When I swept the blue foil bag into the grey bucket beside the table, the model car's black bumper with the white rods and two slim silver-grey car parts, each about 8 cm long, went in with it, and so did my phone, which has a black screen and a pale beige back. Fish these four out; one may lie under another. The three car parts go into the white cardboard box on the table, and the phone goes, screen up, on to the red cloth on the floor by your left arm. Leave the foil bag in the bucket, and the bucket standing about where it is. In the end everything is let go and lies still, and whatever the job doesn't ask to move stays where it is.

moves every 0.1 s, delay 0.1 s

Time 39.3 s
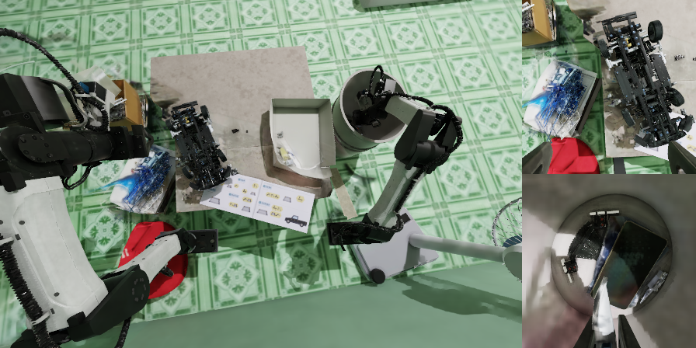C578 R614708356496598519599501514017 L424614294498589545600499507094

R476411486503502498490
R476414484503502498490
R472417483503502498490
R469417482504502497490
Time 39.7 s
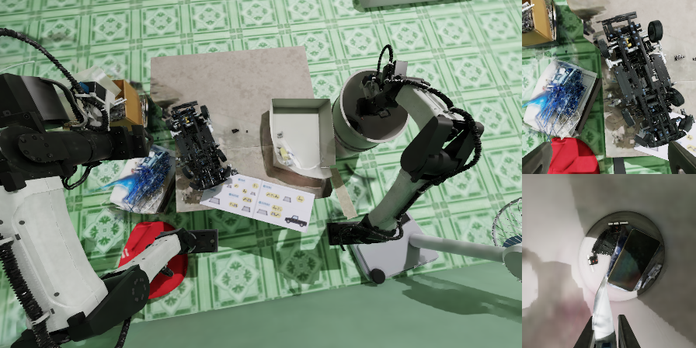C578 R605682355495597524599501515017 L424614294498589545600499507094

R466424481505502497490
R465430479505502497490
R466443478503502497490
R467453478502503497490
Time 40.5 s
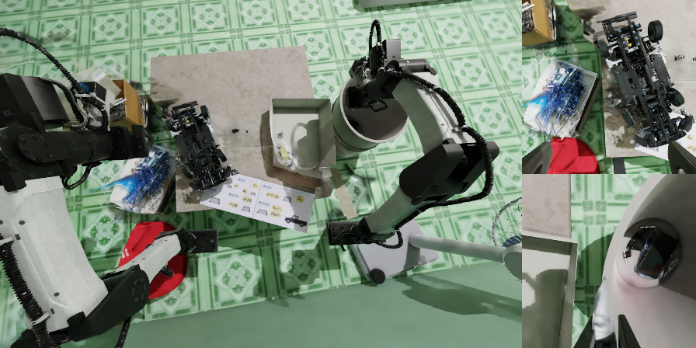C578 R580657348492596528598503517017 L424614294498589545600499507094

R466490474499503497490
R468497473498503496490
R470504474498503496490
R472506476498503496490
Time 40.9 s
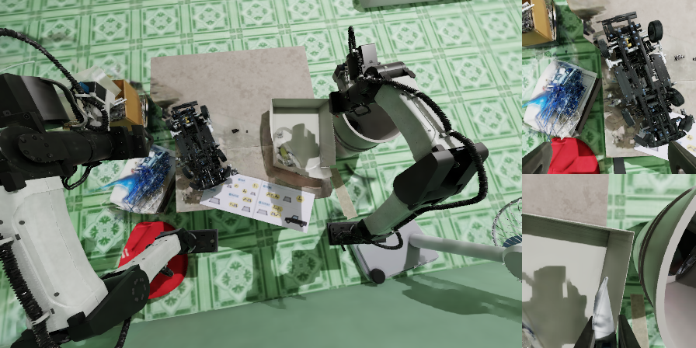C578 R566658342491597525598504518017 L424614294498589545600499507094

R475511479498503496490
R477514482499503496490
R479520485500503496490
R480526486499503496490
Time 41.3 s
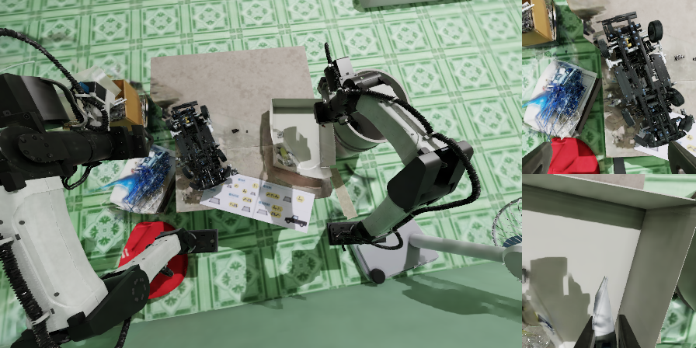C578 R556664335492598519598505519017 L424614294498589545600499507094

R488519492500503496490
R492521496501503496490
R495523496501503495490
R495526495500502495490
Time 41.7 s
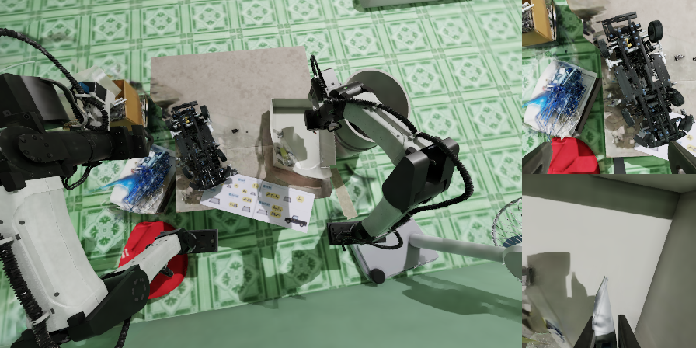C578 R551669332492598517598505518017 L424614294498589545600499507094

R496519495500502495490
R499516497501501495490
R502514498502501496490
R503515498502501495490
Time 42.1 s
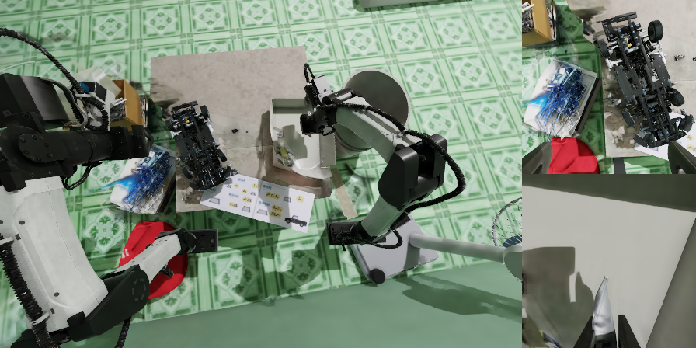C578 R549676331492598516598505517017 L424614294498589545600499507094

R503515497501501495490
R503513498502501495490
R503512497502501495490
R503512497502500495490
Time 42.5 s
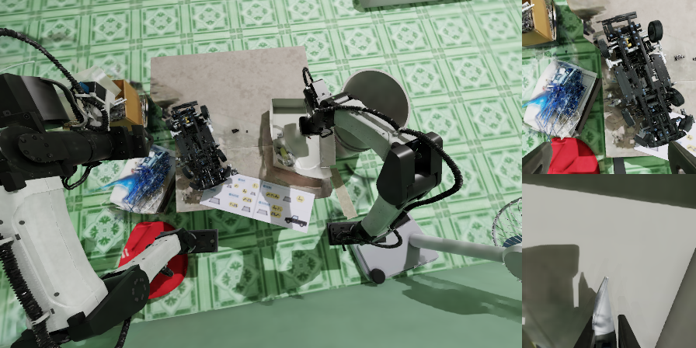C578 R549680331492598516599505516017 L424614294498589545600499507094

R503512497501500495490
R503509497501500495490
R503507497501500495490
R504504496501500495490
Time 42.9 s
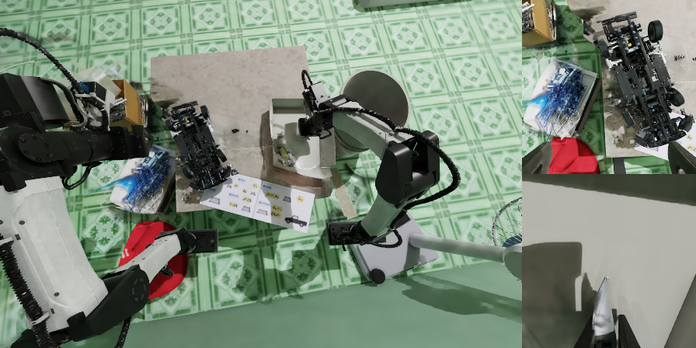C578 R548682331492598516599505516017 L424614294498589545600499507094

R504504496501500495490
R504504495501500495490
R504504495500500495490
R504503495500500495490
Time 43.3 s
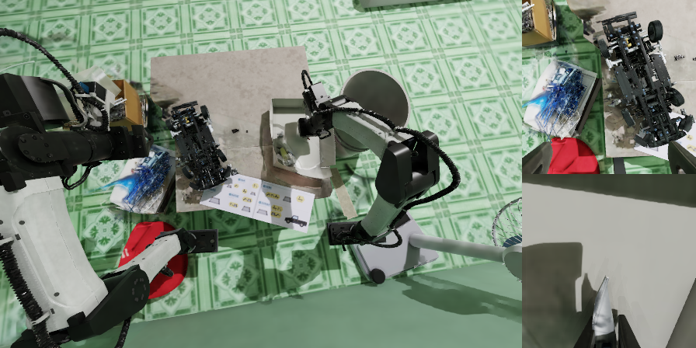C578 R548682332492598517599506516017 L424614294498589545600499507094

R504503496501500495490
R504502496501500495490
R504503495500500495490
R504503495500500495490
R504503495500500495490
R504503495500500495490
R504502495500500495520
R504503495500500495520
R504503495500500495517
